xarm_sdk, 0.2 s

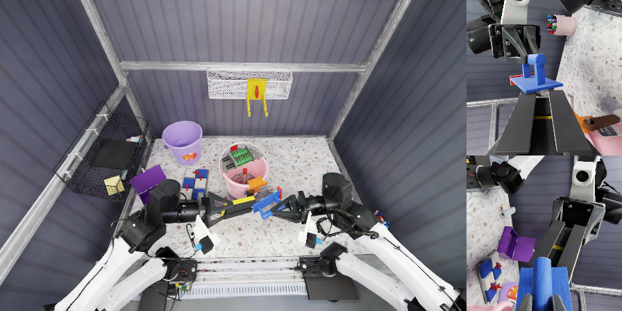R 105 -71 313, -5 98 -18, 3 18 98, 16. L 107 83 330, 16 -95 -26, -14 24 -96, 56. Camera -141 71 878, 64 -2 -76, -2 -100 1
right.set_servo_cartesian([105.2, -70.7, 312.7, 100.1, -2.4, -177.4])
right.set_gripper_position(144)
left.set_servo_cartesian([106.9, 83.3, 329.5, -105.2, -5.6, -169.1])
left.set_gripper_position(511)

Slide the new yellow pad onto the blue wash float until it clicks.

right.set_servo_cartesian([108.6, -70.7, 315.5, 99.6, -1.5, -177.8])
right.set_gripper_position(0)
left.set_servo_cartesian([108.1, 82.9, 324.0, -105.6, -6.1, -169.0])
left.set_gripper_position(137)
